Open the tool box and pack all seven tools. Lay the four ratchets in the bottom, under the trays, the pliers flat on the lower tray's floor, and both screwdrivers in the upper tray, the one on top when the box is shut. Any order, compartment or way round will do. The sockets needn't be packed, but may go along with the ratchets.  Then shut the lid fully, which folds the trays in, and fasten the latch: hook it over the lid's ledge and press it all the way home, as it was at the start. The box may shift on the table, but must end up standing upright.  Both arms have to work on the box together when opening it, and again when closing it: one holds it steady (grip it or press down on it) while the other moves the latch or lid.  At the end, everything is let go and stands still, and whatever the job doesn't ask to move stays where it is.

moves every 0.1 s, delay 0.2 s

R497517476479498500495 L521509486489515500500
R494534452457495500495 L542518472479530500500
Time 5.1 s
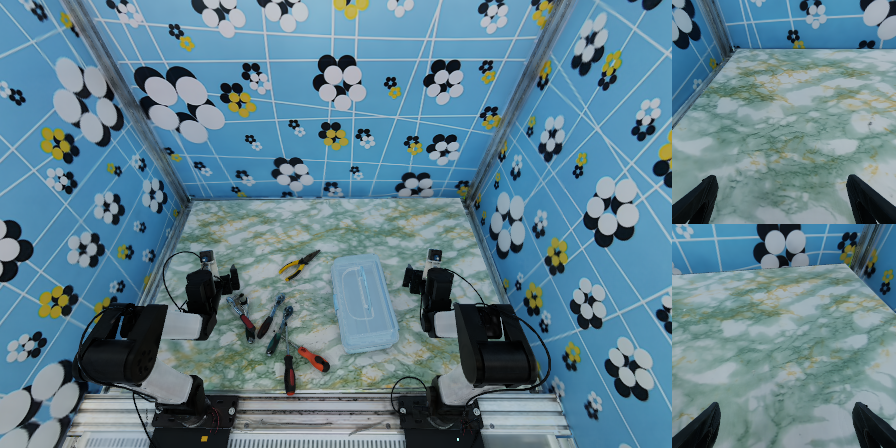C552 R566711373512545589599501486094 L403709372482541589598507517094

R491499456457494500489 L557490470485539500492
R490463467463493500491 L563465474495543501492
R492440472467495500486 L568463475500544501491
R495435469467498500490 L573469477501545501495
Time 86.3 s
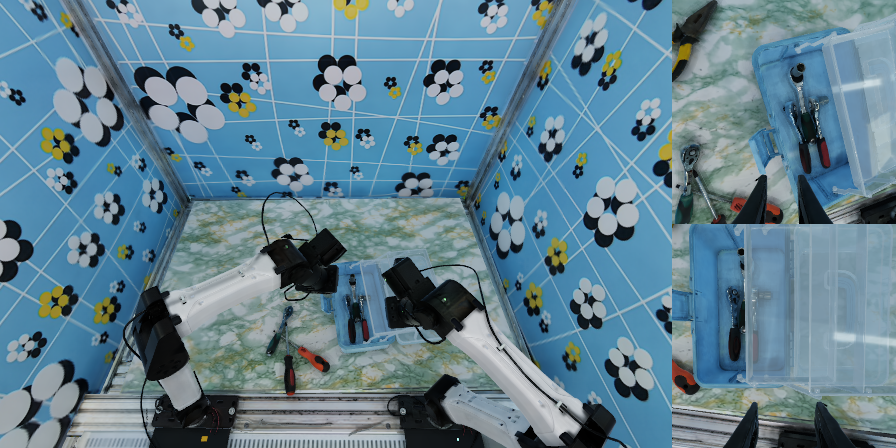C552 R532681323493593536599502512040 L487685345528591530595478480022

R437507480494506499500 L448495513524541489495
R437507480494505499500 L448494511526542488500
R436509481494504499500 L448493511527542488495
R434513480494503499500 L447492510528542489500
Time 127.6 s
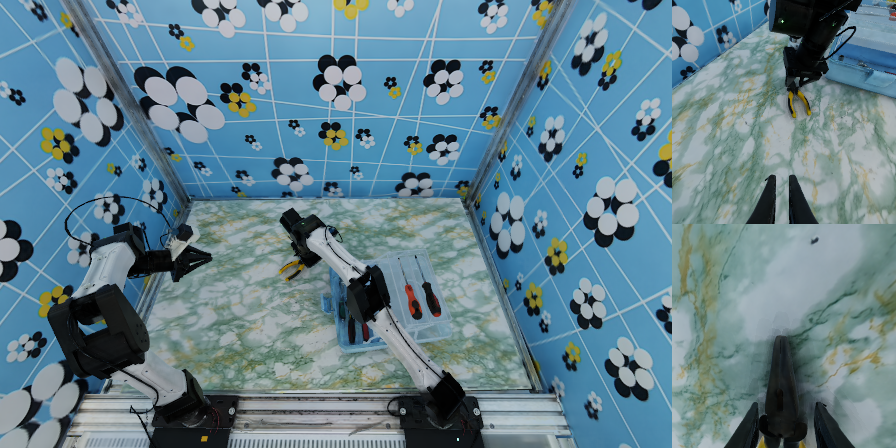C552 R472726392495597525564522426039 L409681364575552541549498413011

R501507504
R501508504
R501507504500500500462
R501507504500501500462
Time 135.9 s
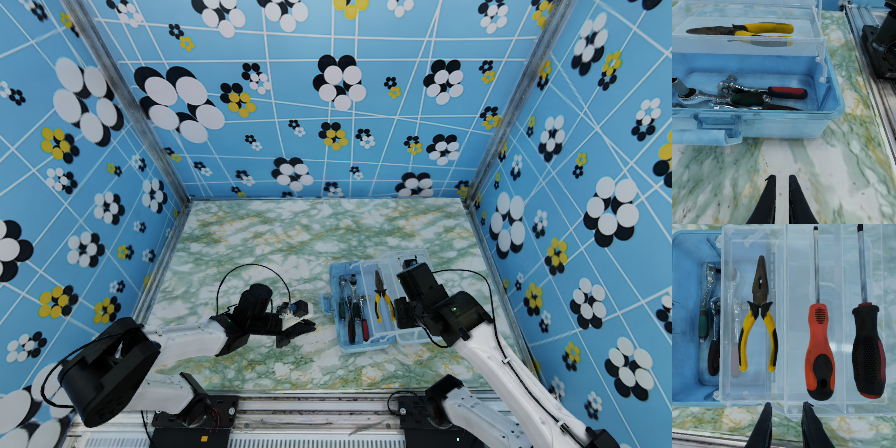C552 R541684327495589545599500512021 L482708325586550511514498401011

hold
R499510500 L509505501
R499520500 L518510503
R499528500 L526513506500501500500
R498529502 L531508512502501498500
R497521505 L532498517504500496500
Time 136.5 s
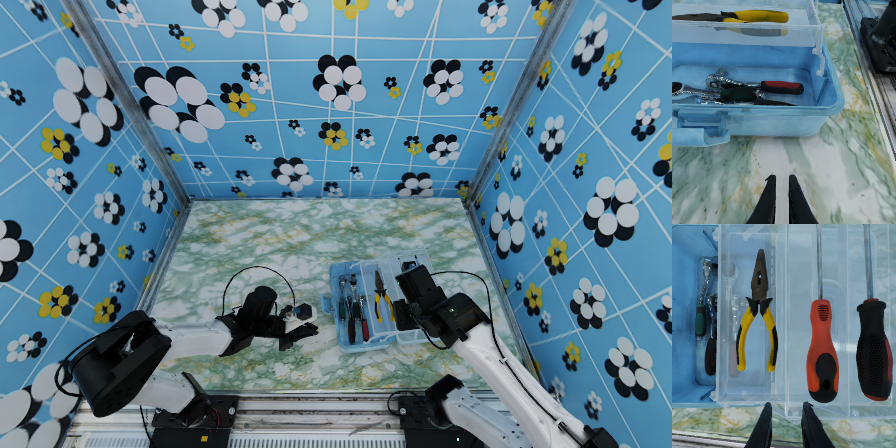C552 R541688326496590543599499512021 L484713323585553508512495401011

R497516506503500502500 L531493518505499495500
R497512506503500502500 L526490516505499495500
R498511505503500501500 L522491513504499496500
R498507504 L516490512503498496500
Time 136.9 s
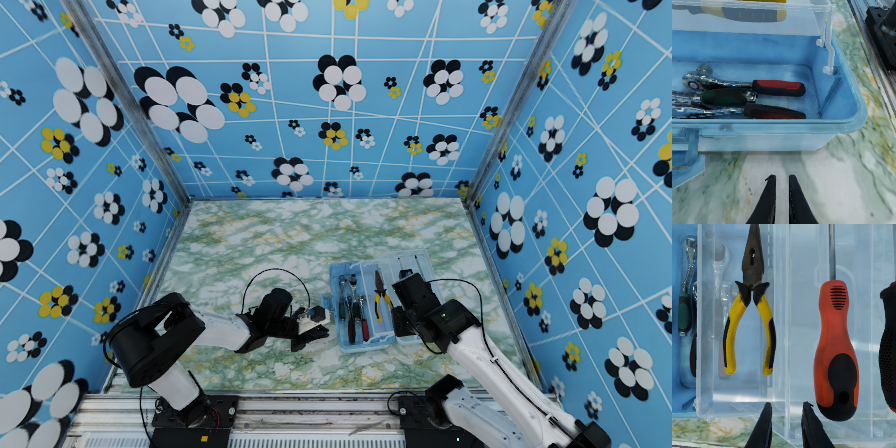C552 R541695326496591542599498512021 L492718324584553506510495401011

R498504503 L511490510503498497500
R499502503 L508490509502498497500
R499502502 L507490508502499497500
R500503502 L507491507502499497500
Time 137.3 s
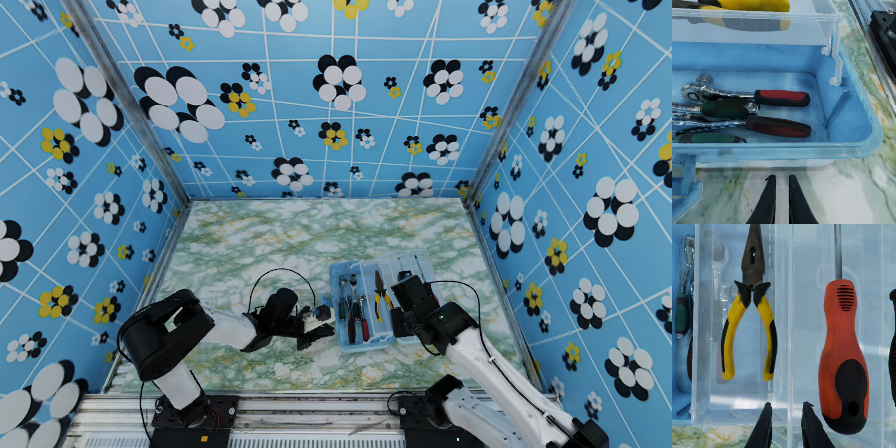C552 R541697327496590543599498513021 L495718325585552507511496401011

R500503502 L507491507502500498500
R500503501500501501479 L506492506
R500501501500501501479 L504495504
R500500501500501501494
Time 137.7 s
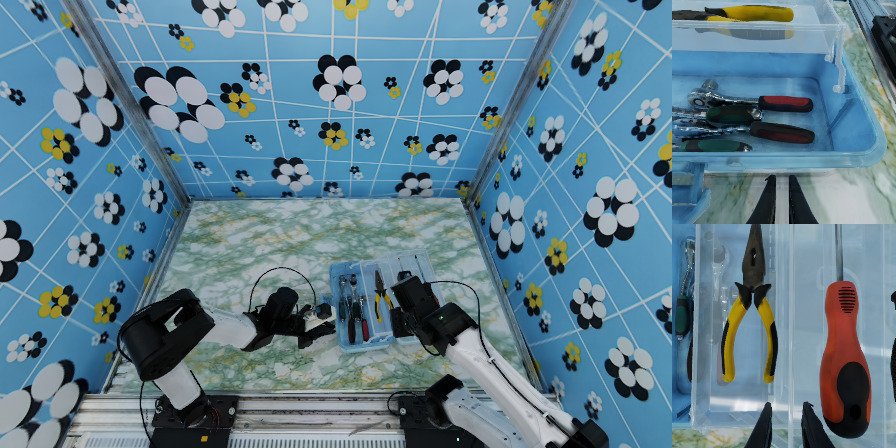C552 R540697327496590544599499513014 L496716327586551508511497401011

R498500500 L499502499
R498500500 L499502499
R497501500 L499502499
R493492499 L499502499
R489483499
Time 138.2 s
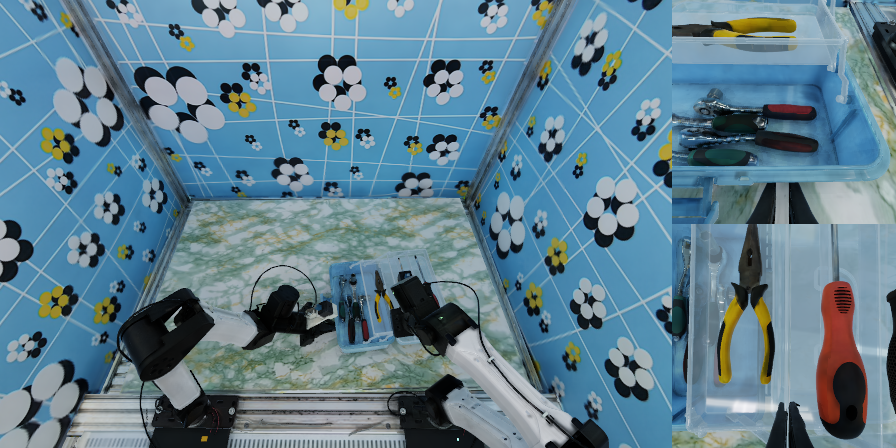C552 R541697327497590544599498512003 L497715328586550509511498401011

R483477499
R476471498
R471472498501500503499
R468477498501500503499
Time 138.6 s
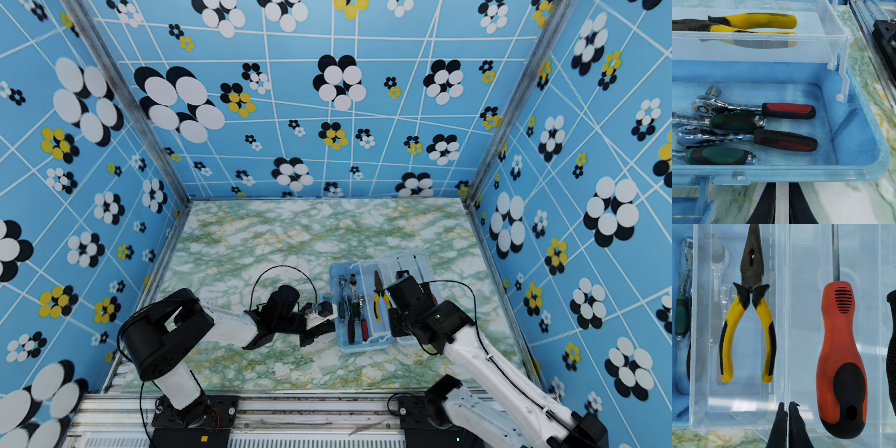C552 R539696327498590543599496512002 L496716327586551508511497401011

R466482498502500503499
R464486498502500503499
R464491498502500503499
R464496498501500504499
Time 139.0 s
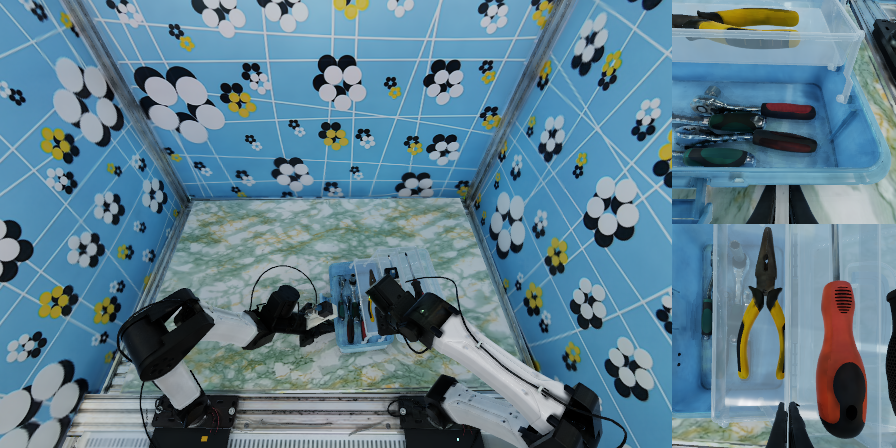C552 R531691326499590543599495511002 L496716327586551508511497401011

R471498498501500504499 L485492500
R476499499500499504499 L470484500
R479500500500499504499 L456471504
R480502500499499503499 L447463508
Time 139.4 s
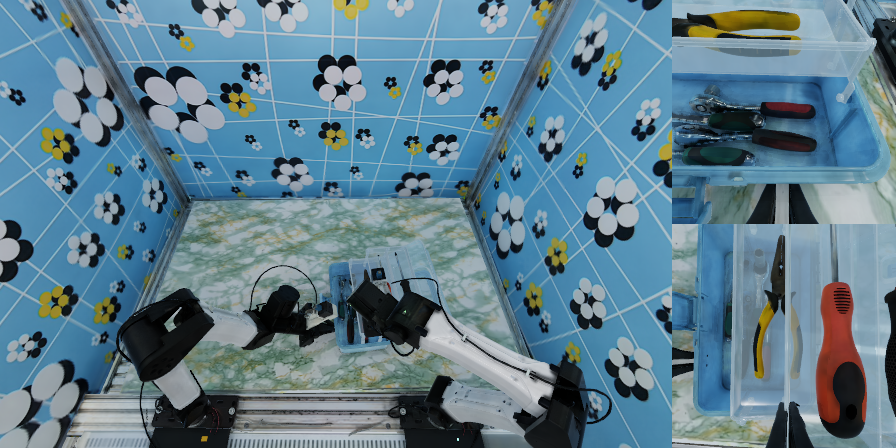C552 R523690325499589545599495511002 L495715327586551508511497401011

R480502499499499504499 L457462517498503501500
R479502499499499504499 L470463524496506502500
R479503499499499504499 L485459531496507501500
R479504500499499503499 L490458533496507501500
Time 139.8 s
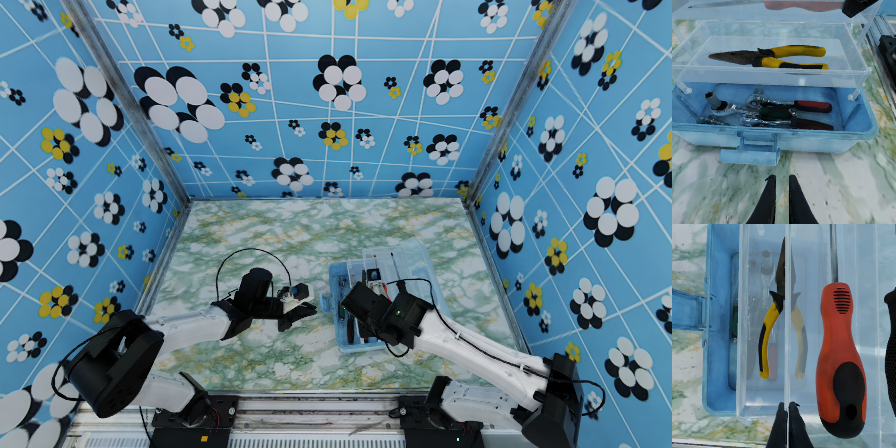C552 R521690325499589546599495511002 L482701337586549515517501401011

R480504499499499504499 L511470525494506502500
R480505499499499503499 L531479519492506502500
R481506500499499503499 L550487512493505502500
R481507500 L560490510493503501500
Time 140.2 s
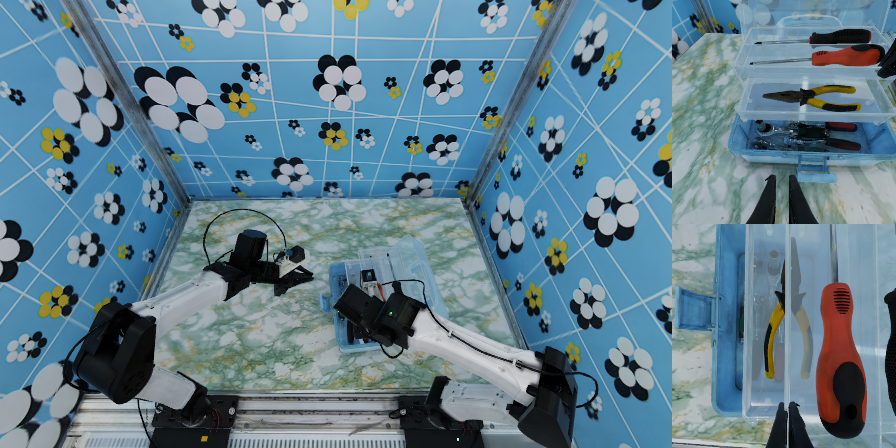C552 R518690324499589546599496511002 L482685353587548515515503401011

R482507500 L562491513495500502500
R483508500 L561489519496497502500
R486507500 L551490520497496502500
R490506500 L542492517497496501500
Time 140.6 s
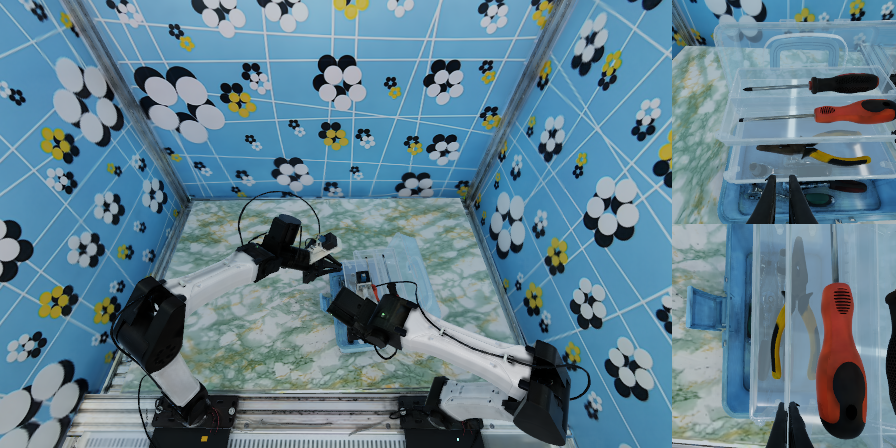C552 R514691324498589546599496511002 L503681357587549507508500400011

R489507500 L522498510496496502500
R486509499 L508502506496496502500
R485510499 L500503502497497502500
R485511499 L498502501498498501500
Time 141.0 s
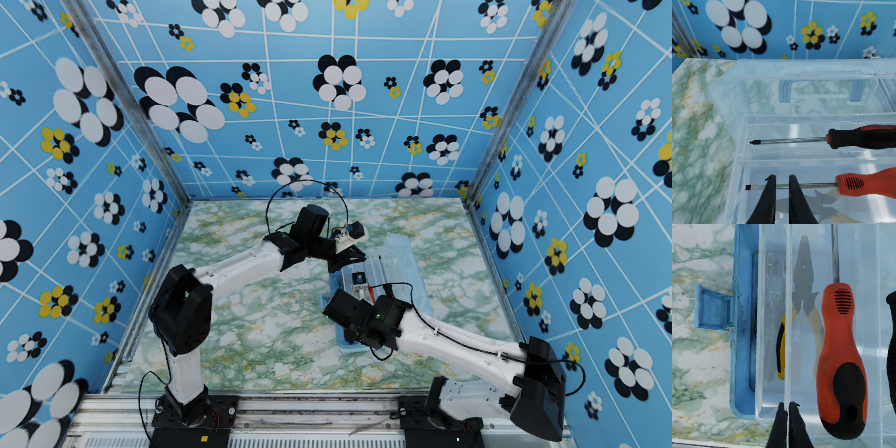C552 R512692324497589546599497512003 L516678362587549507509499400011

R488509499
R489508499
R493505500
R495503500
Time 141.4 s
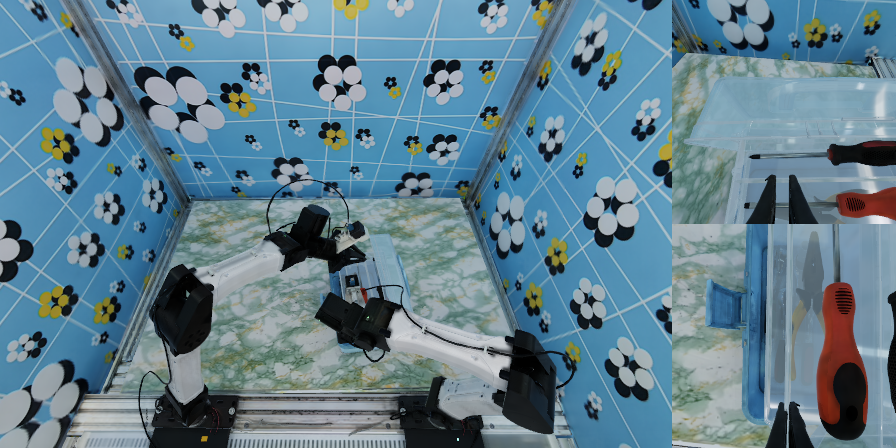C552 R508695323497589545599497513003 L516679362586550508510498401011

R497501500
hold
hold
hold
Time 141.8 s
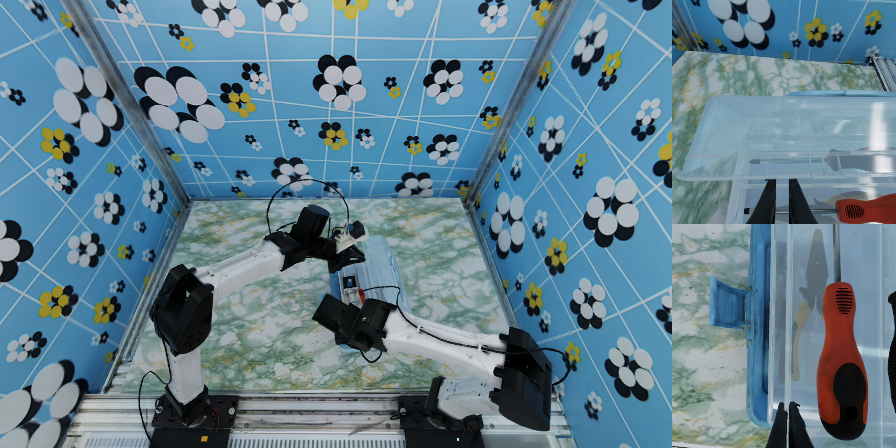C552 R507696323496589545599497513003 L516679362586550508511497401011

hold
hold
hold
R499500500500501501517
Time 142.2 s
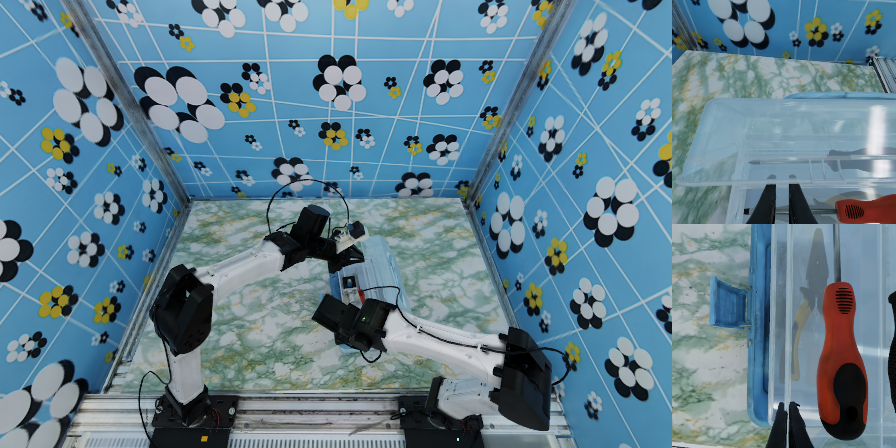C552 R507696323496589545599497513003 L516679362586550508511497401011

R499500500500501501517
R500499500500500500512
R504499501
R505499501501499497500
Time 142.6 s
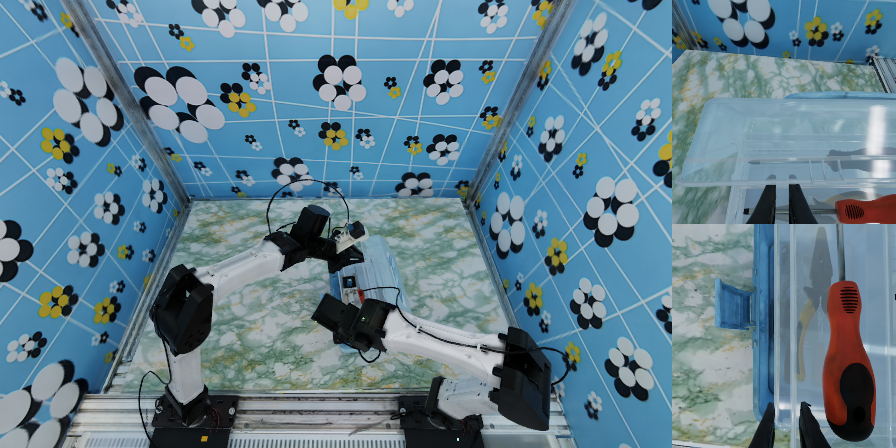C552 R505696323494590544599501511018 L516679362586550508511497401011

R504499500501499497500
R505488494501499497500
R506476487501499497500
R507468473501500498493
R508466460502500498493
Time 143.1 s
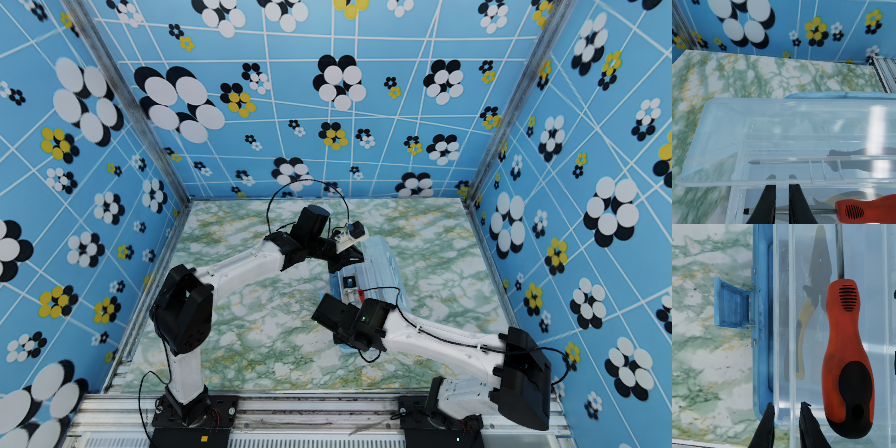C552 R505695322495590543599500512018 L516679362586550508511497401011

R512472454501502498492
R516479456501504497500
R518488474501506496500
R517493490502506497500
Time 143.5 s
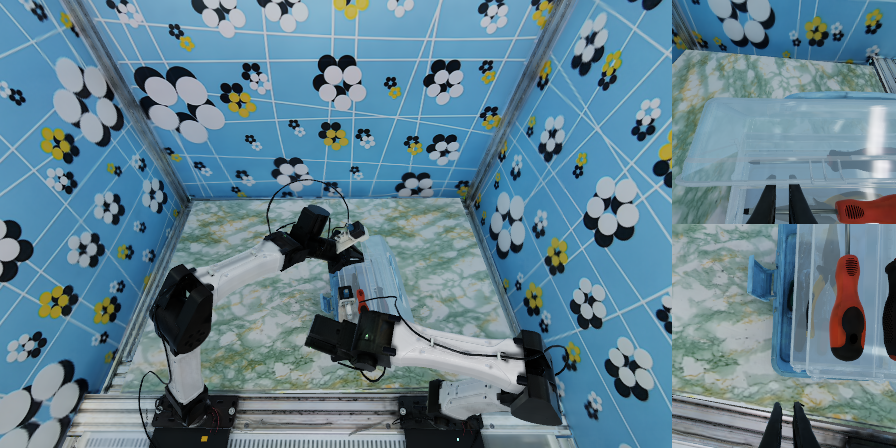C552 R504685307491590543599501517005 L516679362586550508511497401011

R514495501503506497500 L489505498
R510495504503504498500 L476512497
R508495504503503499500 L466519493
R506495504503502499500 L461517494
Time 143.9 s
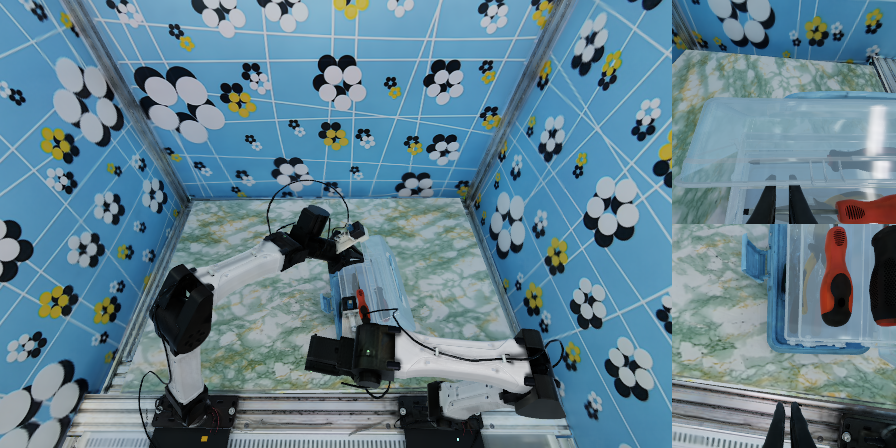C552 R506684304495590542599499514005 L515681361586551508511496401011

R505496503503501499500 L467511494504502497500
R503496502 L474509493505504496500
R502498502 L480510493505505495500
L483511493505505495500
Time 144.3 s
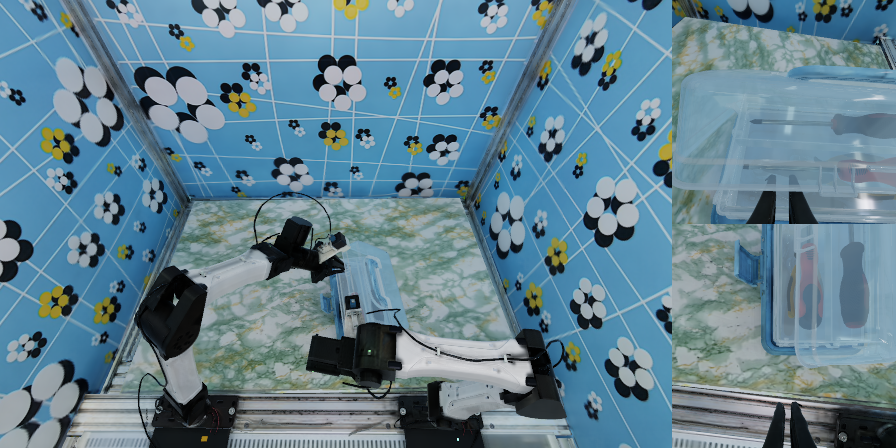C552 R507684304496590544599498512005 L503692360584554509515493401011

L487512494505504495500
L490511494505504495500
L494511495505505495500
L496513496505505495500
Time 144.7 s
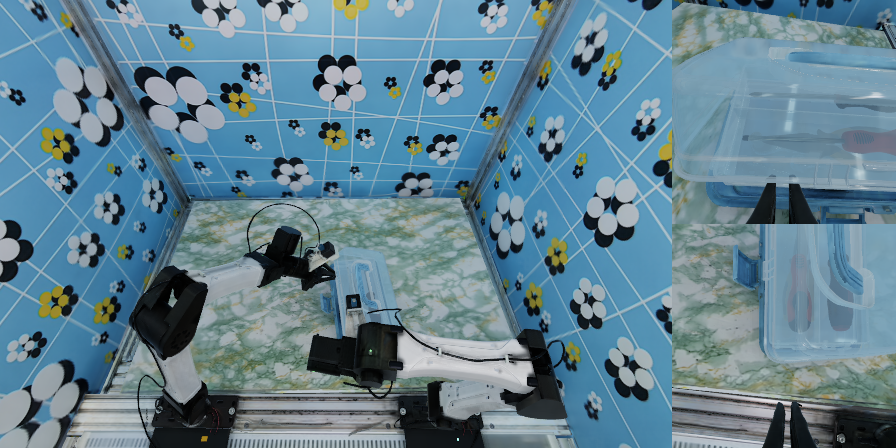C552 R508683305497589545599498511005 L495701359584554509515493401011

L498515496504505496500
L499520496502504497500
L490518495501504498500
L482512493501504498500
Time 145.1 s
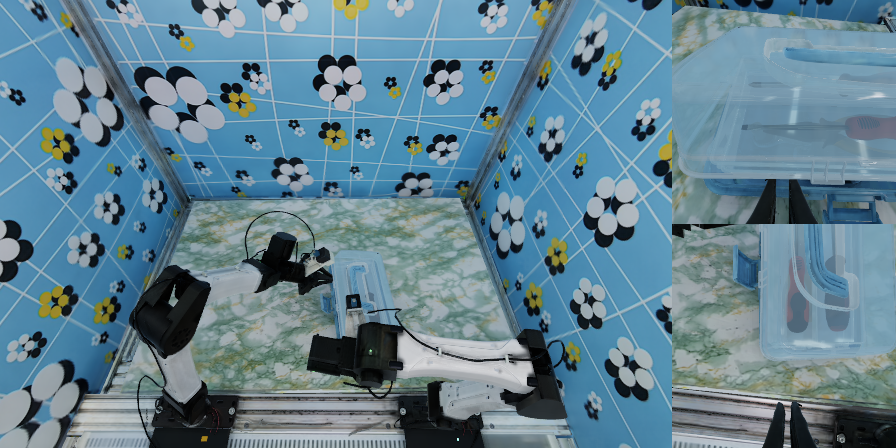C552 R508683305497589545599498511005 L494704359585552510514496401011

L473506491501504496500
L469503489501504494500
R502504515497500500500 L465499481502504490500
R505507531494500500500 L463495475503504487500
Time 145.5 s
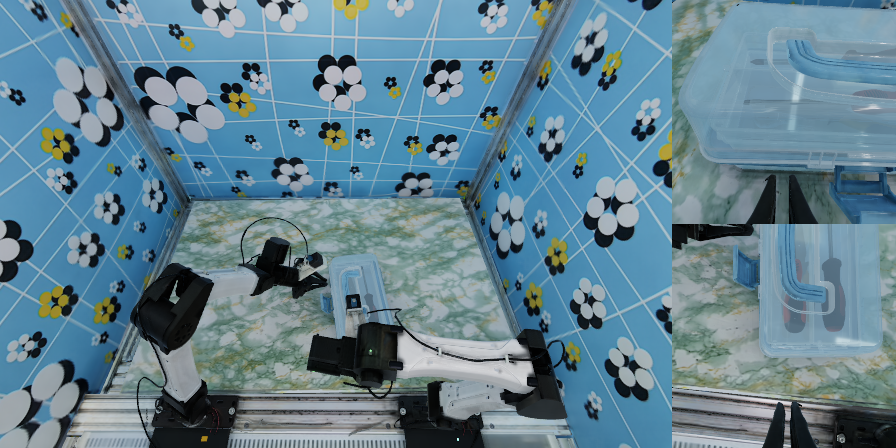C552 R508683305497589545599498511005 L488710359585552510515496401011

R507511543491499500500 L474493472504505486512
R504516542489495499500 L487491473505505487512
R497524526490492500500 L500490473505506488527
R492531512492491500500 L503491472504504488521
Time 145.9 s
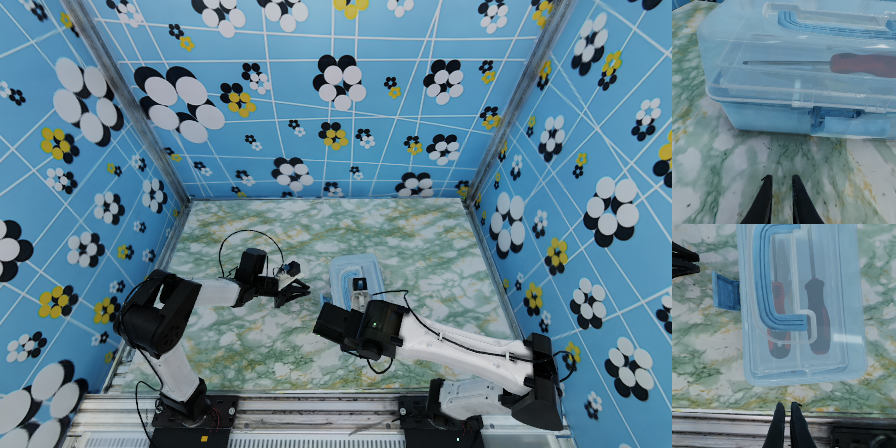C552 R512684316500591542600498505005 L476712353589544512516495401019

R489525501495491501500 L505492471503504488531
R489516498496494502500 L507493469502503489521
R490508499497496503500 L507491478502503491511
R492507498497497502500 L506491487501503494500
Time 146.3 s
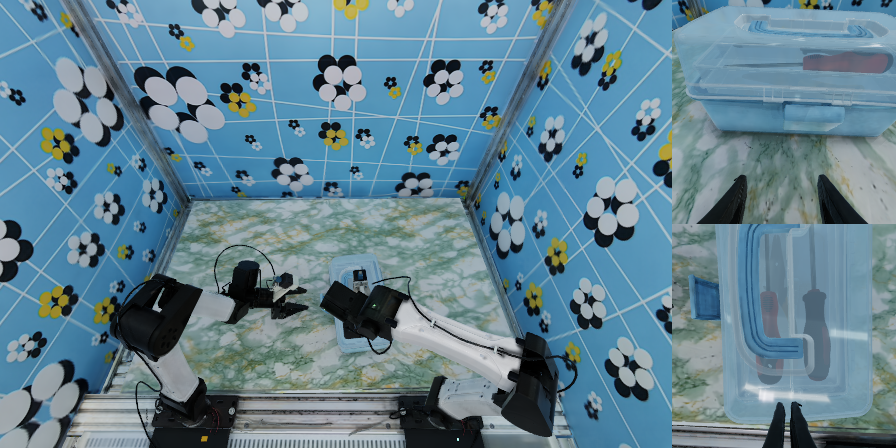C552 R513690322500593537600496509005 L475712346593535512514497401057

R494508498497498502500 L504492494501502496500
R495508498497498501500 L502496493499503497500
R496507498 L502499492498503498500
R498505498 L502500491498503499500
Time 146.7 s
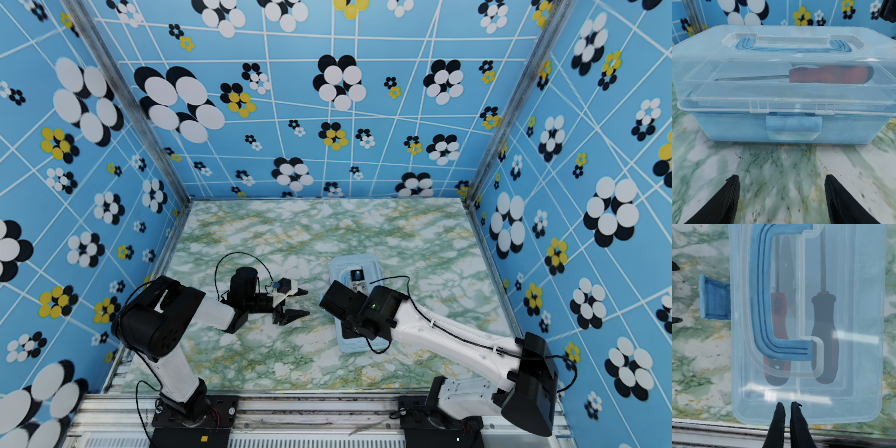C552 R511690322498593537599498511005 L476710343595530513514499401062

R499502499 L501502492498502500500
L500503494
L500502497
hold
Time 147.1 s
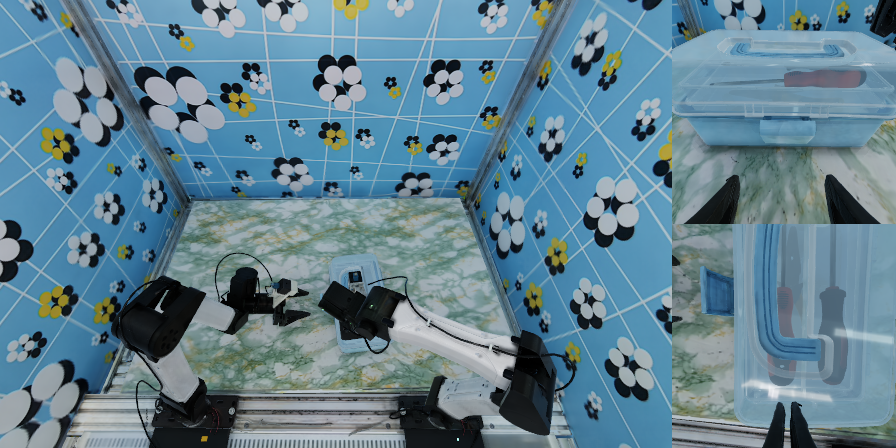C552 R510692321497594535599498513005 L477709342595529511512498401062

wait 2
R498504502501500501500 L512492505504499492500
R496508503502500502500 L524483511509497483500
R496512503 L529498509506497484500
R496513503 L526511508501497487500
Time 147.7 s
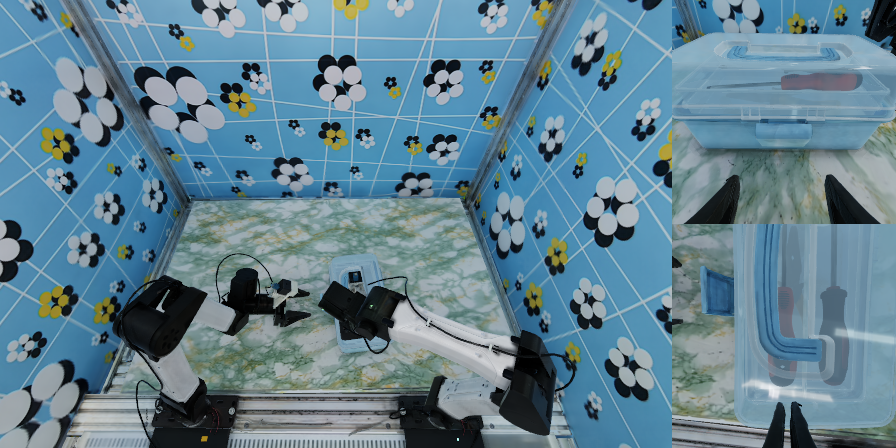C552 R510692321497594535599499513005 L479709341596525510511498401062

R498513502501500501500 L521507510502496491500
R501516500500500499500 L519500514504495493500
R503516499 L517492515506496494500
R503516498498500497500 L514493514505496495500
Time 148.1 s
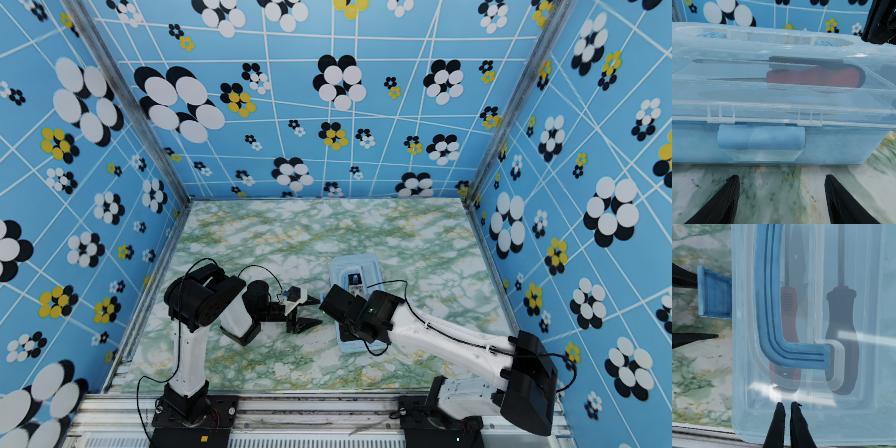C552 R509695322495593536599501513005 L486715339598517507508493401062

R504516497497500496500 L509496513504496497500
R504516496497500496500 L508494512505496497500
R505516495496500496500 L507492512506497497500
R505516495496500496500 L506492512506497497500
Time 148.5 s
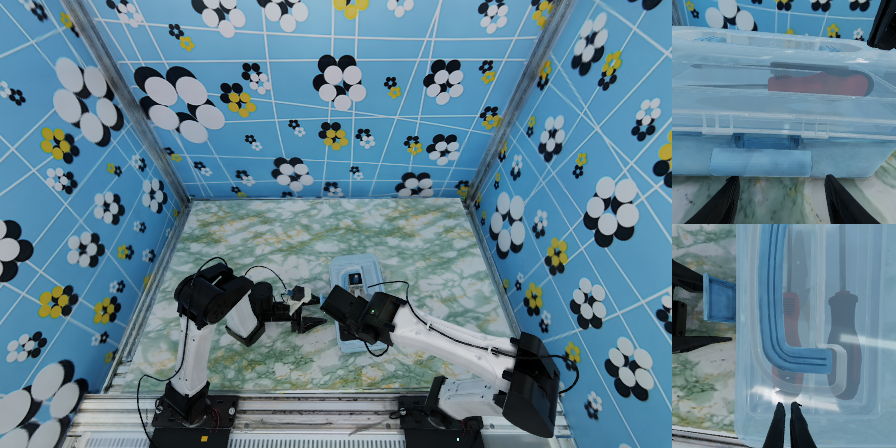C552 R509695322493592538599502512005 L489716340599515508509492401062

R505516495496500495500 L506492512507497497500
R505516495496500495500 L506492512507497497500
R505516495496500495500 L506491511506497497500
R505516495496500496500 L504491509506498497500
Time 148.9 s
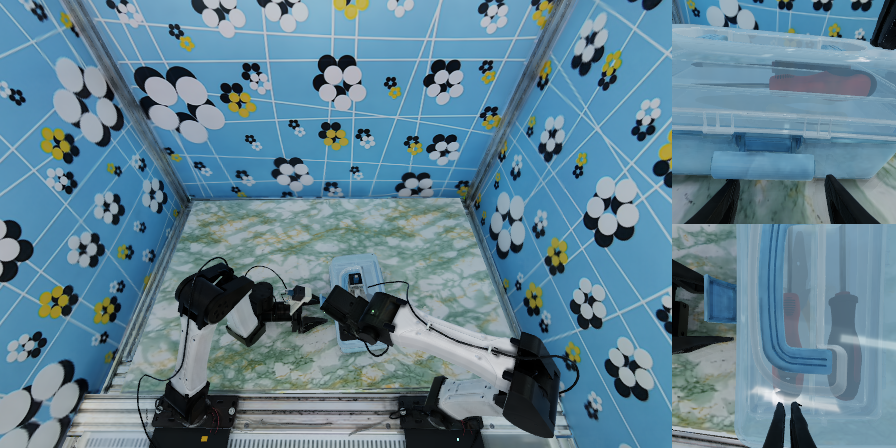C552 R509695323493592539599502512005 L489716340598515508510492401062

R505516494495500496500 L503491506505499497500
R505516493495500496500 L502492504505500497500
R505516492494500496500 L501492503504500497500
R504516492494500496500 L497501499
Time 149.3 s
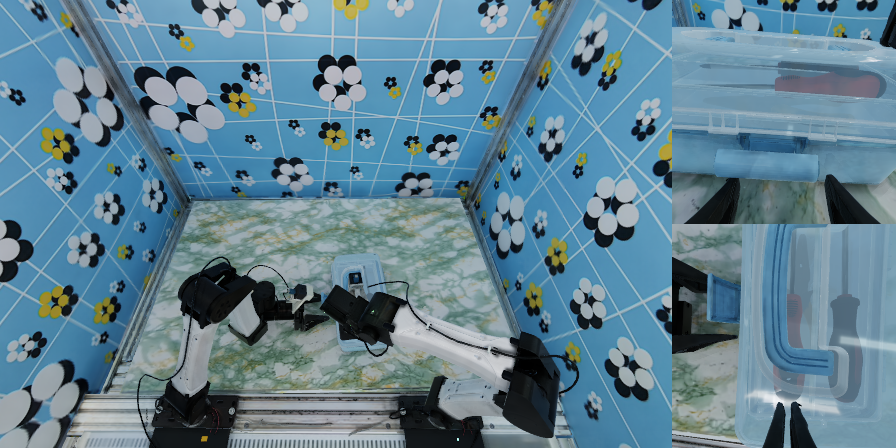C552 R509695323494592540599502512005 L491715343599513510511495401062

R504516492494500496500 L495509496496499503500
R505516492494500496500 L495511496495499503500
R505516492494500496500 L495511496494499504500
R504516492494500496500 L496510497495500503500
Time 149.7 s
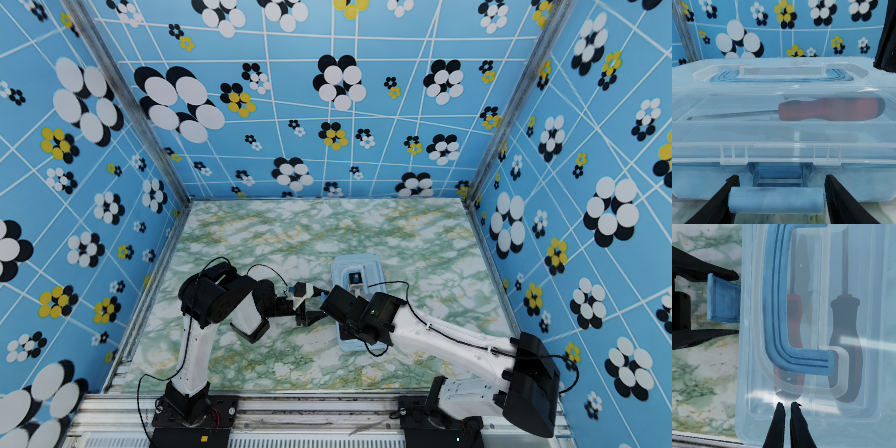C552 R509695323494592540599502512005 L492711344599509511511501401062

R505516492494500496500 L497508499496500503500
R504516492494500496500 L499506499497500502500
R504516492494500496500 L499505499497500502500
R505516492494500496500 L500503499
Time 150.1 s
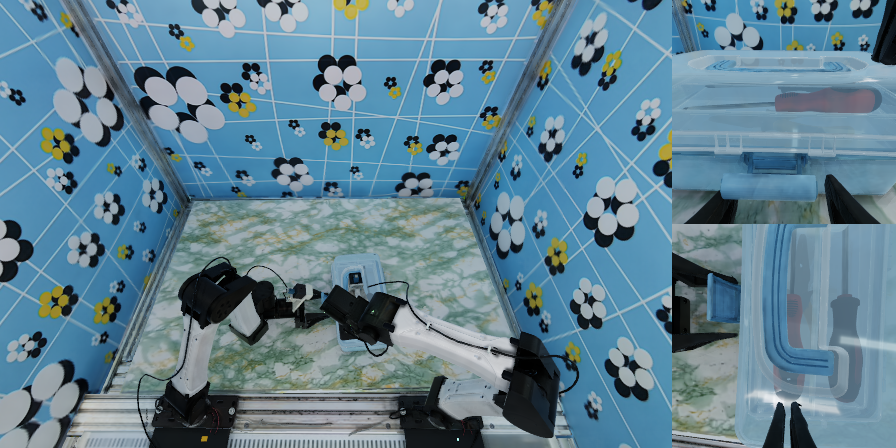C552 R509695323494592540599502512005 L491713343599511511511499401062

R505516492494500496500
R505516492494500496500
R505516492494500496500 L500498501
R505516492494500496500 L500498501
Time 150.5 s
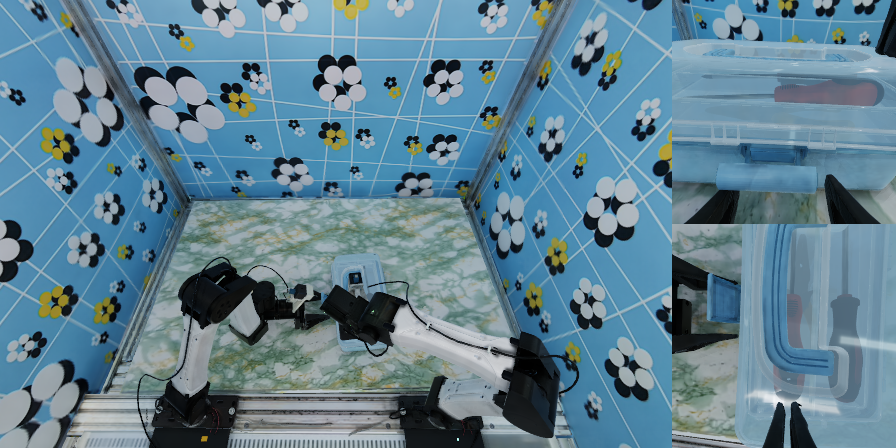C552 R509695323494592540599502512005 L491714342599513510511496401062

R504516492494500496500 L500497500
R505516492494500496500 L501498504501501501500
R505516492494500496500 L502498508501502503500
R504516492494500496500 L503497508501502503500
R504516492494500496500 L503495507502502501500
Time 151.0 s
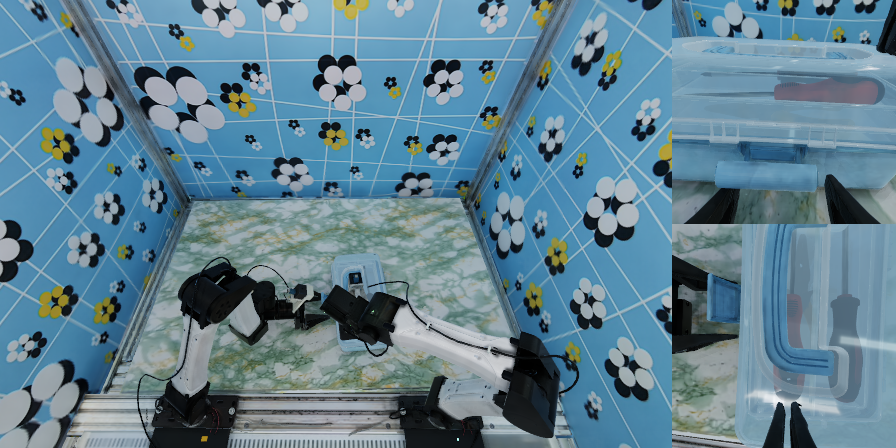C552 R509695323494592540599502512005 L491715342599514510511496401062

R505516492494500496500 L501497504
R505516492494500496500 L501498502
R505516492494500496500 L501497503
R504516492494500496500 L501496503
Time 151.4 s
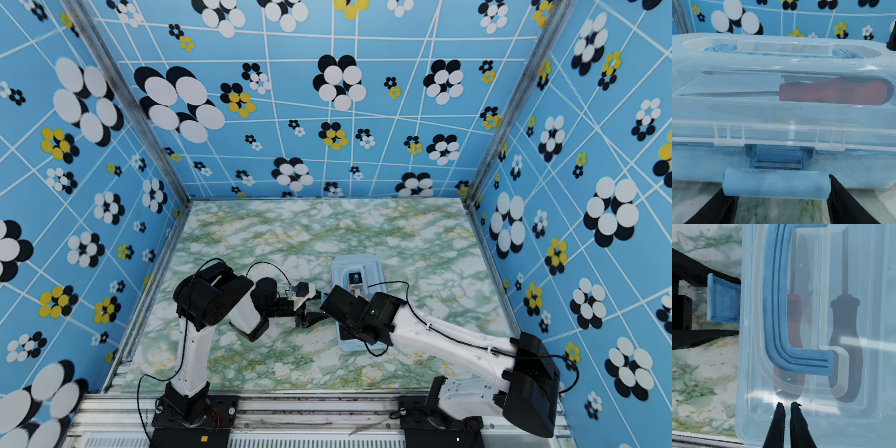C552 R509695323494592540599502512005 L491715344598516510511496401062

R505516492494500496500 L501496502
R505516492494500496500 L501497501
R505516492494500496500 L496522495493501509471
R505516492494500496500 L491546491486500518471
